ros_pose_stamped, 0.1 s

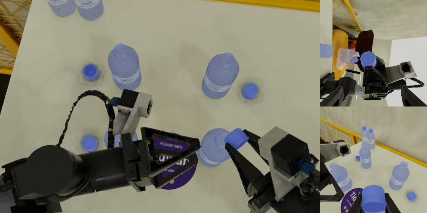R 192 -126 230, 69 66 -30, 69 -72 -1, 30. L 169 -55 232, 31 -95 5, 9 8 99, 80. Camera 92 -22 701, 29 4 -96, 13 -99 0
right_pose: {position: {x: 0.1923, y: -0.1257, z: 0.2296}, orientation: {x: -0.750, y: -0.297, z: -0.547, w: 0.223}}
right_gripper: {position: 0.0303}
left_pose: {position: {x: 0.1689, y: -0.0548, z: 0.2322}, orientation: {x: 0.673, y: 0.145, z: 0.072, w: 0.721}}
left_gripper: {position: 0.0798}

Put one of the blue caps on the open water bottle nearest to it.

right_pose: {position: {x: 0.1916, y: -0.1239, z: 0.2398}, orientation: {x: -0.735, y: -0.297, z: -0.564, w: 0.231}}
right_gripper: {position: 0.0000}
left_pose: {position: {x: 0.1688, y: -0.0548, z: 0.2322}, orientation: {x: 0.673, y: 0.145, z: 0.072, w: 0.722}}
left_gripper: {position: 0.0803}
